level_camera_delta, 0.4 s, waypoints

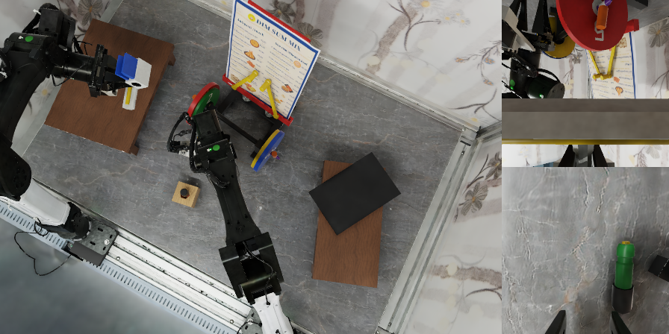R -109 982 219, -15 96 24, 14 -22 96, 36. L -268 778 342, 94 33 -10, 10 2 99, 14. Camera 1022, -1 98 18, 100 1 0

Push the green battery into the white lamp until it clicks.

R502496523511502488496 L500500500500500500486
